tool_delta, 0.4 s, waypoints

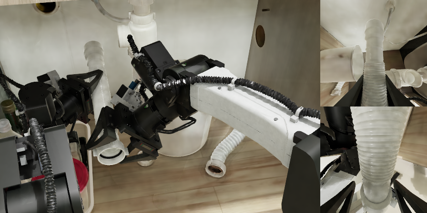R -99 498 445, -74 67 -12, 63 74 23, 80. L -143 482 649, 54 -6 84, 2 -100 -8, 40. Camera 772, 0 65 76, 100 0 0

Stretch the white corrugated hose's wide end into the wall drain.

R499501496499503499499 L496502500499499500460
